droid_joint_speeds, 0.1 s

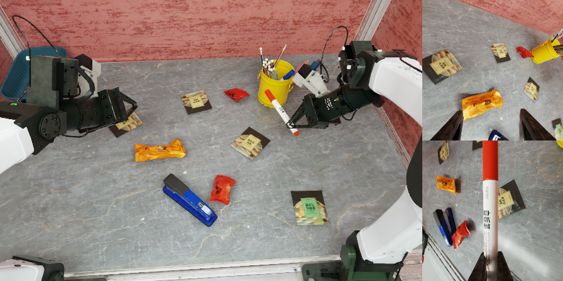R joints -5 91 69 -57 -39 -17, 322 -226 141, 19 60 -77, 34 -78 -53, 13. L joints -15 72 53 -22 12 -26, 347 170 195, 65 -41 -64, -11 -88 46, 65. Camera -121 -1 697, 59 -4 -81, -7 -100 0

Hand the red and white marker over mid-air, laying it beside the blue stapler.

[0.26, -0.13, -0.20, 0.34, -0.02, 0.46, 1.00, -0.07, 0.08, 0.14, -0.13, 0.12, -0.09, 0.30]
